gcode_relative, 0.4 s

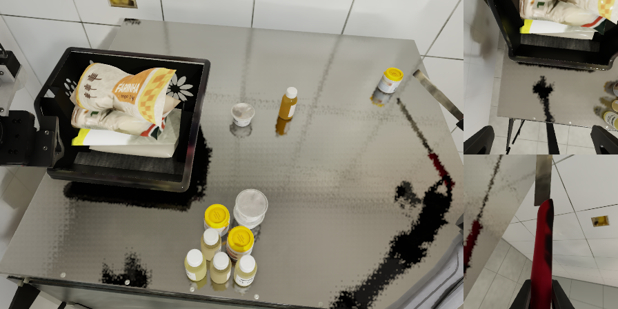R 462 -689 92, 77 -41 -49, 24 -53 81, 19. L 269 277 308, 44 1 -90, 0 -100 -1, 92. Camera -18 -3 702, 58 -5 -81, -2 -100 5

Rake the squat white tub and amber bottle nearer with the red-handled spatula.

T1 G91 G1 X46.8 Y2.8 Z-18.3 A0.0 B0.3 C3.2 S0.0
